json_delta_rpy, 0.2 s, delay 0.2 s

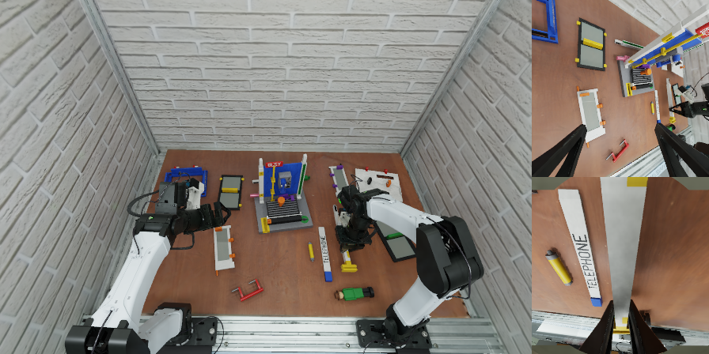R 239 -203 57, -17 8 -98, 3 -100 -8, 16. L 278 220 196, 51 -45 -73, -2 -86 51, 88. Camera -121 68 897, 62 0 -78, 1 -100 1

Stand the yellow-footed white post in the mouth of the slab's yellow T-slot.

{"right": {"position": {"x": 2.3, "y": 9.3, "z": 8.9}, "rotation": {"roll": 3.5, "pitch": -2.5, "yaw": 1.7}, "grip": 0.00}, "left": {"position": {"x": -6.2, "y": -16.9, "z": -15.4}, "rotation": {"roll": -2.8, "pitch": 1.9, "yaw": -1.5}}}
